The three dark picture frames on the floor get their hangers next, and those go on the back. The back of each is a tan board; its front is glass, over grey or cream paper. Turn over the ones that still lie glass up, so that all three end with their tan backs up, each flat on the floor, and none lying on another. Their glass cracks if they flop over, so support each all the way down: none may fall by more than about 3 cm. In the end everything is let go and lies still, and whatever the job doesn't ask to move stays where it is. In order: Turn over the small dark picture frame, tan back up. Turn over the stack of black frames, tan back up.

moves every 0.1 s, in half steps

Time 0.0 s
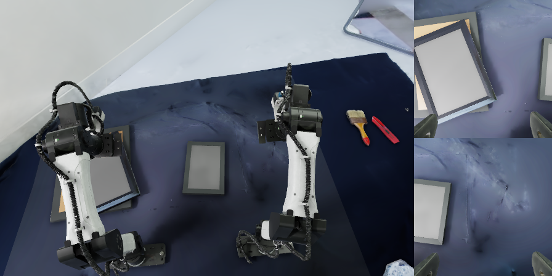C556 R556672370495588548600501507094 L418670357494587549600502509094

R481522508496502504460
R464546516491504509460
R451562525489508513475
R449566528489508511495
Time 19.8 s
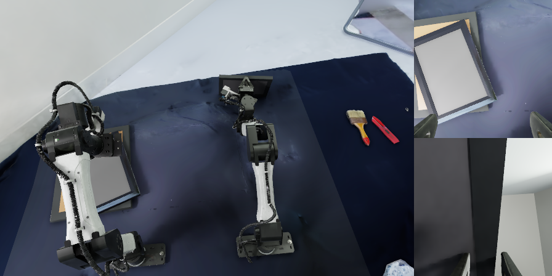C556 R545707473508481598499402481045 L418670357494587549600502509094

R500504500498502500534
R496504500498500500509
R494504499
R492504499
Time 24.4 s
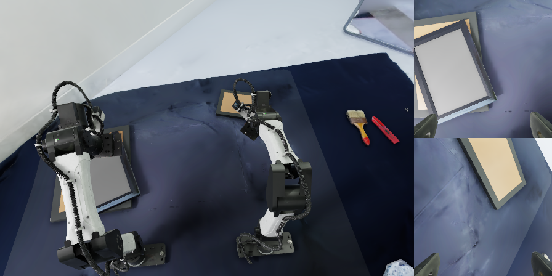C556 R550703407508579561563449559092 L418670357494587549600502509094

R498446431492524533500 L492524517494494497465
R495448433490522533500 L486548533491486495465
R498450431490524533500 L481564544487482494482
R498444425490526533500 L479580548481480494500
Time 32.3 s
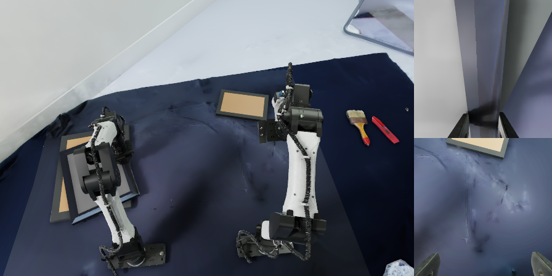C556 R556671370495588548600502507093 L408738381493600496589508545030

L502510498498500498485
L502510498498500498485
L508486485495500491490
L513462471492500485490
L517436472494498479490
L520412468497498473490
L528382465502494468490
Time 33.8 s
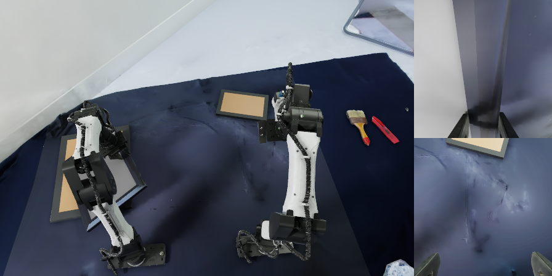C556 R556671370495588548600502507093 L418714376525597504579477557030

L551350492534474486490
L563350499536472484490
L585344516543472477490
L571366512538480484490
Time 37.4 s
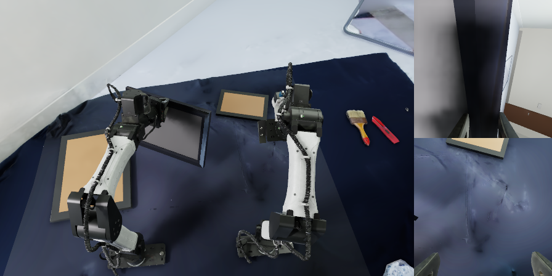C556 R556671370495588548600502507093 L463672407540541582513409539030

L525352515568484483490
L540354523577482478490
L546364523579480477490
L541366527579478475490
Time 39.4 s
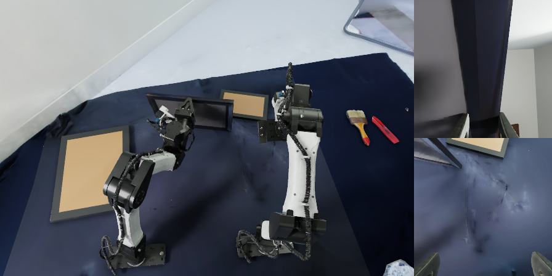C556 R556671370495588548600502507093 L483684420519486597496401487030

L503484494512498497490
L503490494510500497490
L502494496510500499490
L504498496508500499490
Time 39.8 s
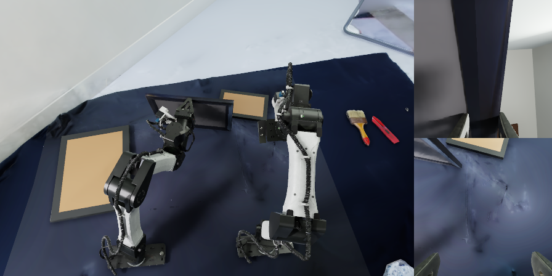C556 R556671370495588548600502507093 L483684420519485597496401485030

L504498496508500499490
L502498496506500499490
L502498496
L502498496
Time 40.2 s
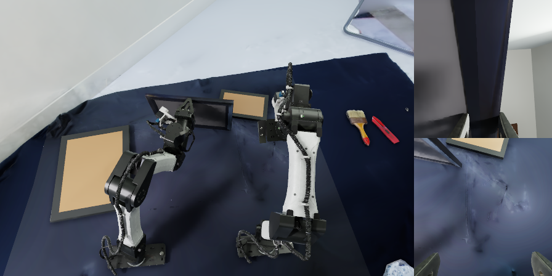C556 R556671370495588548600502507093 L483684420519484597496401484030

L502498498
L502498498
L502498498
L502496498
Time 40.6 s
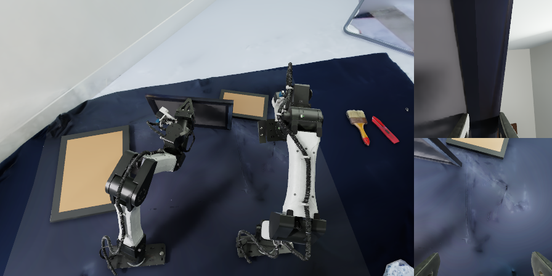C556 R556671370495588548600502507093 L482684420519483597496402483030

L502496498
L502496498
L502496498
L502496498
L502496498
L502496498500500500540
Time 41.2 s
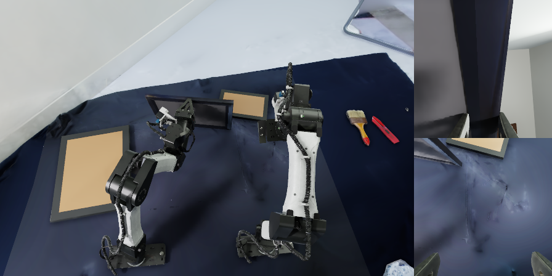C556 R556671370495588548600502507093 L483684420518482597496402482036

L502496498500500500540
L502500500500500500527
L500510504
L500510504
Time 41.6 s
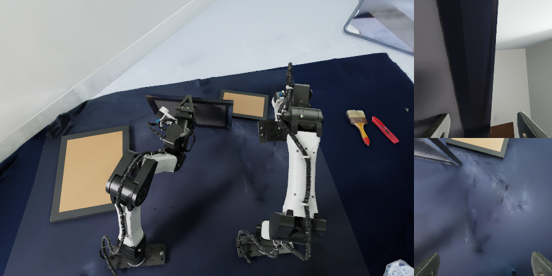C556 R556671370495588548600502507093 L483682419519479596495402480068

L500512504
L500510504
L497538490479498506500
L494566477465498510500
L495564475467498510500
L489548454465498510500
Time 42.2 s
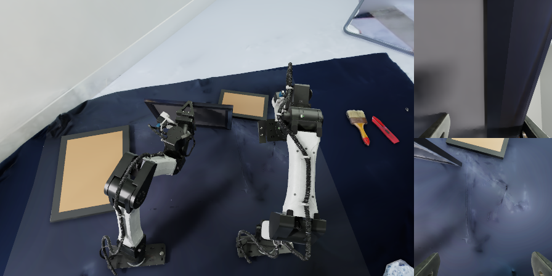C556 R556671370495588548600502507093 L483690417519491598498400491069

L485544440458498511500
L484544444460498512500
L481552439458498511500
L479556435459498509500
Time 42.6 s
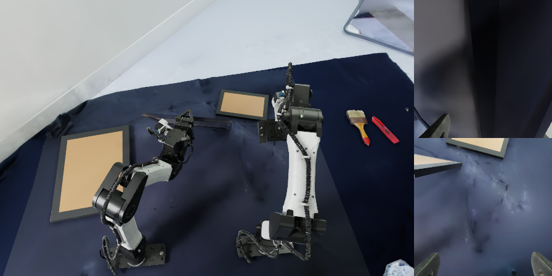C556 R556671370495588548600502507093 L481696408519510598503400509069

L480548443465496508500
L481546439467496508500
L481544437467498508500
L483540438471498507500
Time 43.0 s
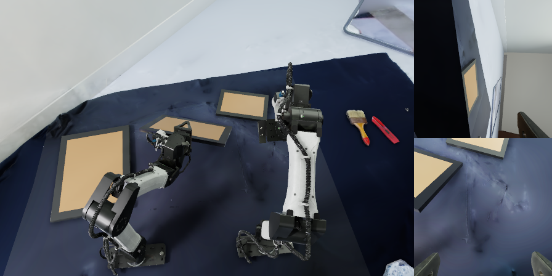C556 R556671370495588548600502507093 L479704400517526595507404526069

L485540438472498503500
L489524440478498498500
L489504453488498497500
L489516454488498497500
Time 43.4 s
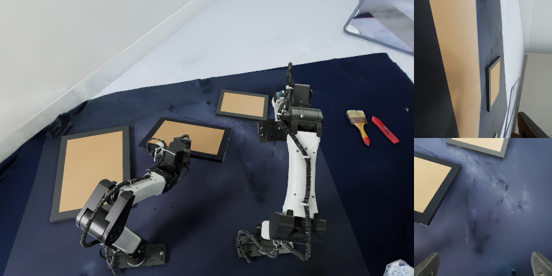C556 R556671370495588548600502507093 L477716390516545588510411544069

L491530459488498497500
L494522467490498497500
L495532471490498497500
L498538478490498497500
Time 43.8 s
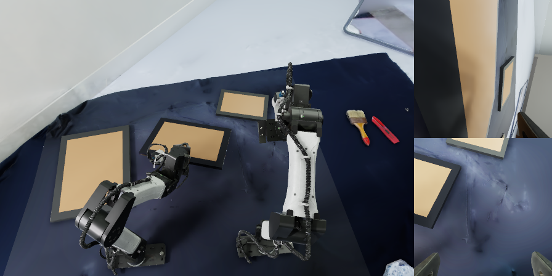C556 R556671370495588548600502507093 L476723385516553584510415552069

L500532482492500497500
L501540490492500495500
L504540496494500495500
L504544496
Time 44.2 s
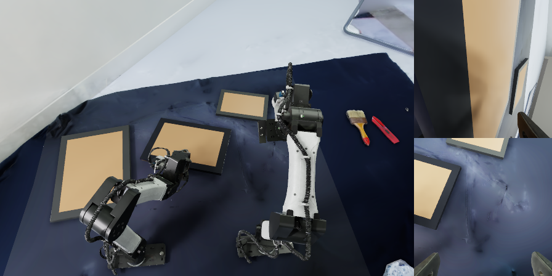C556 R556671370495588548600502507093 L475731382514558580511419557069

L504538498
L500520484505500494500
L499502470505500494500
L495498453502500496500
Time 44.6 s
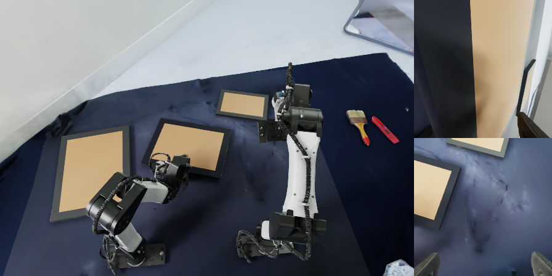C556 R556671370495588548600502507093 L475738379514559579511420558069

L489502436498500500500
L486494428
L484486426500498500500
L482444442500498500525
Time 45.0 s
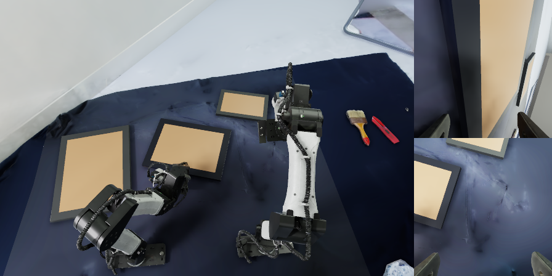C556 R556671370495588548600502507093 L475735369518558579510419557075

L478410459500496502525
L478384481497494506513
L485378492493494507500
L487384494489496511500
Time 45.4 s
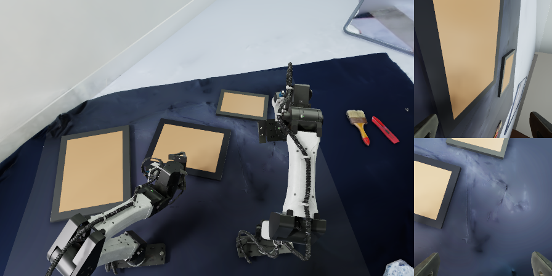C556 R556671370495588548600502507093 L475714368519553582506415553093

L481392488487496513500
L478438481487496513500
L476476481487496513500
L476508479487496513500
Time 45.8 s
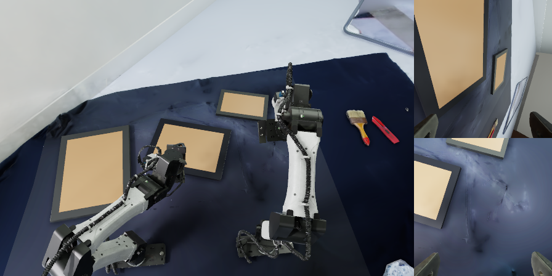C556 R556671370495588548600502507093 L475703368518556581508417556093

L479508486491496509500
L485496492497496506500
L488490497
L490486497
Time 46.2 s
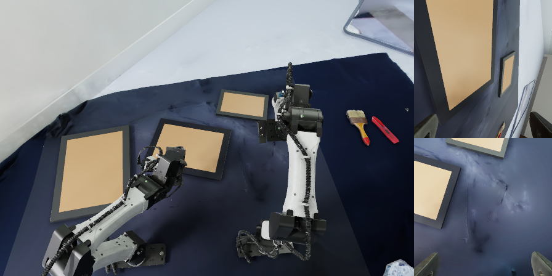C556 R556671370495588548600502507093 L473706366515560578511420559093

L494484499
L498484502
L500492502
hold
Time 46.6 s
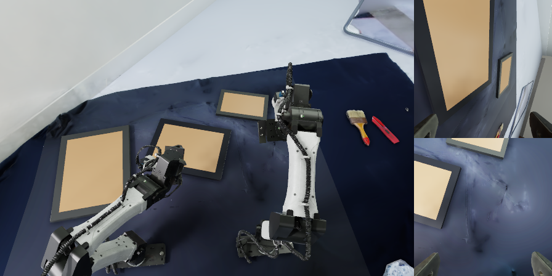C556 R556671370495588548600502507093 L473703367514559579510419558093

hold
hold
hold
hold
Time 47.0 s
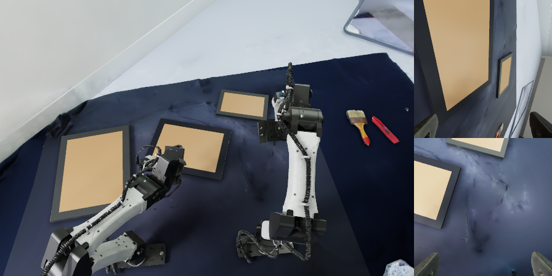C556 R556671370495588548600502507093 L473703367514559579510419558093

hold
hold
hold
hold
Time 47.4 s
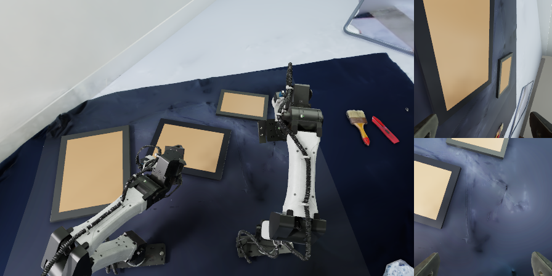C556 R556671370495588548600502507093 L473703367514559579510419558093

hold
hold
hold
hold
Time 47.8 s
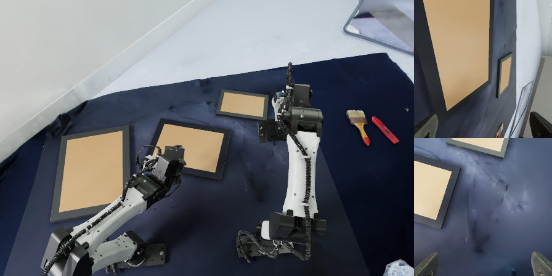C556 R556671370495588548600502507093 L473703367514559579510419558093

done
